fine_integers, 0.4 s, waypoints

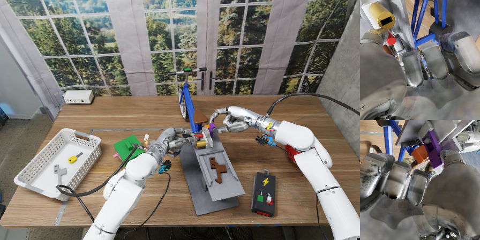R 594 -52 249, -16 82 -56, -98 -19 -1, 18, tips -35 -152 236, -34 -180 238, -11 -149 138, 9 -149 135, 27 -154 126. L 576 6 213, 22 -94 -25, 79 32 -53, 11, tips -49 157 229, -49 176 230, -27 152 133, -6 155 129, 17 164 122. Camera 30 38 850, 70 4 -71, 5 -100 0
59358,-5245,24911,-18098,14805,9583,1791,-3460,-15173,23588,-3424,-18025,23756,-1105,-14891,13836,861,-14947,13502,2743,-15424,12593,57584,557,21300,7621,18957,-13032,1110,-4905,15674,22936,-4862,17619,22987,-2659,15205,13332,-577,15549,12904,1681,16380,12195

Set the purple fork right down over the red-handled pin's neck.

59009,-4630,24443,-18762,15267,8945,0,-3460,-15166,23590,-3419,-18013,23752,-1105,-14892,13836,862,-14946,13503,2743,-15425,12593,57588,565,21312,7624,18951,-13036,0,-4916,15653,22947,-4859,17613,22985,-2659,15205,13332,-577,15549,12903,1681,16381,12195
